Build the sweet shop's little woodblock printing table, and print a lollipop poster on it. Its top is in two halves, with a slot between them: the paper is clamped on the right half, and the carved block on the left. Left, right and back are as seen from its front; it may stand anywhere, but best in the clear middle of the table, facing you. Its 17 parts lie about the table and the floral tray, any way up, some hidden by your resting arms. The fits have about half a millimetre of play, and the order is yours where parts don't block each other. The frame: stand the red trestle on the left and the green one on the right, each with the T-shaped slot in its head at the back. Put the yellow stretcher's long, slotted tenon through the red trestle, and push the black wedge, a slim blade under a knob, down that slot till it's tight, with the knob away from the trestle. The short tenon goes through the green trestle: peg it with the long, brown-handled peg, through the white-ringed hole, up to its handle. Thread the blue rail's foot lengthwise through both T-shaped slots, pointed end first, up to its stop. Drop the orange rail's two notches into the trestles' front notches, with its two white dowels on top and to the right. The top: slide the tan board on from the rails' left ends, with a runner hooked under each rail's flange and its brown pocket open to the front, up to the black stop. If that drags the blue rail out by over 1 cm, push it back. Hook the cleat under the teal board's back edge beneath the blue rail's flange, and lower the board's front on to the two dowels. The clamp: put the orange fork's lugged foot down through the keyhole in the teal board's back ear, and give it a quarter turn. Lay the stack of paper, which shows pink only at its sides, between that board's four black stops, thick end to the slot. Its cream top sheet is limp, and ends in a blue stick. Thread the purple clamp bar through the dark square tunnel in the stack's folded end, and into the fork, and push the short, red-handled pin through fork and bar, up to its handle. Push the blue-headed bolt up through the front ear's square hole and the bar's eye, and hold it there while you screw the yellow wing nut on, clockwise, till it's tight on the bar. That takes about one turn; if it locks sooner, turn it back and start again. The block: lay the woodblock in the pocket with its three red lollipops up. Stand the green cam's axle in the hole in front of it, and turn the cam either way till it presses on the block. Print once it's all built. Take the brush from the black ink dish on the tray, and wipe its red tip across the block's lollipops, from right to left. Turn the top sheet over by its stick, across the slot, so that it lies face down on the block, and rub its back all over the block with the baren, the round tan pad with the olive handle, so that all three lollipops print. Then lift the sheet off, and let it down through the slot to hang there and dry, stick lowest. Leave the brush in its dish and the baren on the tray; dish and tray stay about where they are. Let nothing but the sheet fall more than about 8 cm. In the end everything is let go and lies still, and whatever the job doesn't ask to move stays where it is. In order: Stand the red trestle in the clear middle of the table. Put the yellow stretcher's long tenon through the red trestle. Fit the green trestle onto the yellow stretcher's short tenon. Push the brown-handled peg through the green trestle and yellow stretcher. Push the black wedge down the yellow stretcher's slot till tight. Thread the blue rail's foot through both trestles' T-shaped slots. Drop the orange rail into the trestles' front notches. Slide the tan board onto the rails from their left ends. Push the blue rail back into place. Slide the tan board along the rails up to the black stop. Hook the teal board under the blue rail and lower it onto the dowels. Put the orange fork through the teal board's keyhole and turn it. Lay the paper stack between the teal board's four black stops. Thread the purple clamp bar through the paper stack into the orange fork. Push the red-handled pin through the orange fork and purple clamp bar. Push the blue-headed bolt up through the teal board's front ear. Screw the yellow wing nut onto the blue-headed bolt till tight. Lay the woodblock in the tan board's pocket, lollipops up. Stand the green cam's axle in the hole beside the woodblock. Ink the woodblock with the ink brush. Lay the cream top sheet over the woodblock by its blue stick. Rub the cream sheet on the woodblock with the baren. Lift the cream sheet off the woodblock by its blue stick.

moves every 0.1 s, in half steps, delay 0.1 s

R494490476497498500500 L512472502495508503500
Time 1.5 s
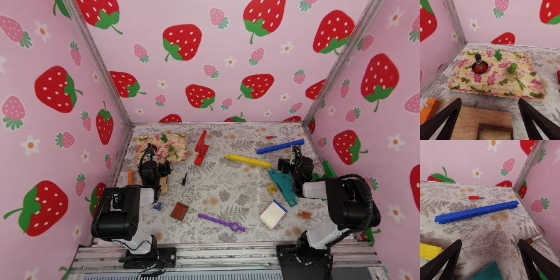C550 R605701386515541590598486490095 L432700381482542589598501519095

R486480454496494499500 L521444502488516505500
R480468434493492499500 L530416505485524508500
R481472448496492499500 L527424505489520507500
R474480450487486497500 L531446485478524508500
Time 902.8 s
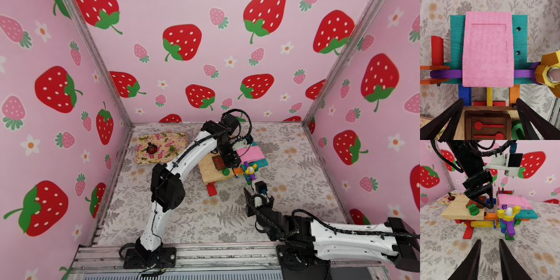C550 R539672332471526592595499530032 L528676369540591512528500404087

hold
hold
hold
hold
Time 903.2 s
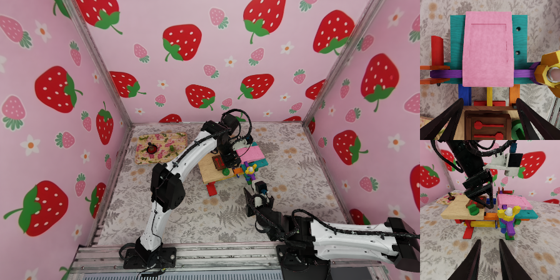C550 R539672332471526592595499530032 L528676369540591512528500404087

hold
hold
hold
hold
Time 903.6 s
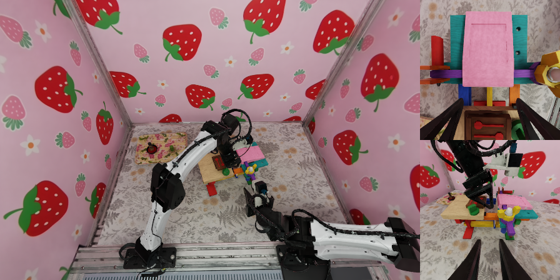C550 R539672332471526592595499530032 L528676369540591512528500404087

hold
hold
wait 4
R515478513496500492500 L499490502501500498500
R529456527494498482500 L496480502501500496500
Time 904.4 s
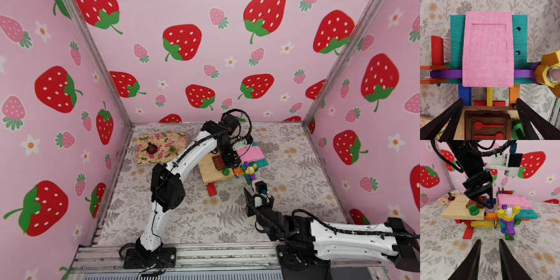C550 R539672332471527592595499531032 L528676369540591512528500404087

R534438534494498476500 L495472503502500491500
R546438536487492468500 L490452502504500485500
R555458534479488456500 L487432502508500478500
R571480531469486450500 L476406498513500469500
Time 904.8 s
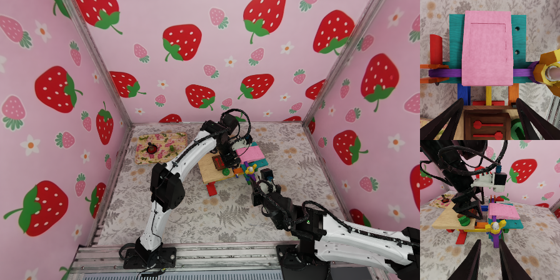C550 R547660340478532592596491526032 L527676369542590509529497404087

R570496522462482452500 L471380494519500461500
R543514505468480463500 L481390497520500467500
R541526495463480469500 L476396498521502466500
R545532493457480474500 L467414493519504469500
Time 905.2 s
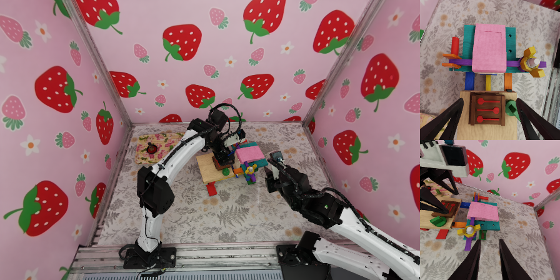C550 R558657345483547586593479530032 L522665367553584514530497405087

R561524496454486480500 L442426488515498473500
R559520489455484488500 L431416492518494476500
R536524478460480495500 L443414494520494480500
R528528474462480499500 L441422489520490486500
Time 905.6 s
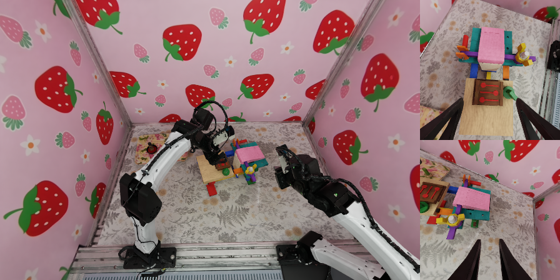C550 R571658347489565575592478533032 L511659365559579518535495407087

R521526468464482506500 L435436484515486492500
R524520468464484509500 L422446481511480496500
R515512473474486509500 L439450488511482496500
R509512468477484512500 L433460483508478499500
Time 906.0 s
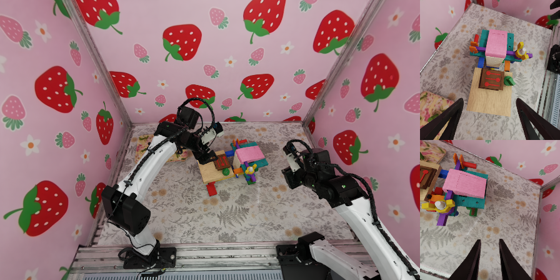C550 R578662345487576564592485536032 L501652363559577526543498410087

R511512462476486516500 L427472478507474501500
R519512459473488519500 L410478474503470503500
R508504465479488516500 L427474481506476502500
R489502473487486512500 L430476478506474502500
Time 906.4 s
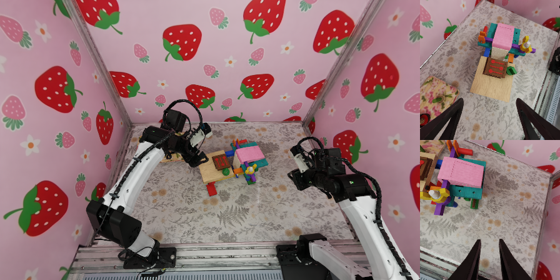C550 R584664341482581556593495537032 L490651360555577532554497416087

R480500480492486509500 L427490472505472504500
R482498487496488507500 L413500466503466505500
R486496491498492506500 L434490476506474505500
R488496493498492506500 L438492474507474504500
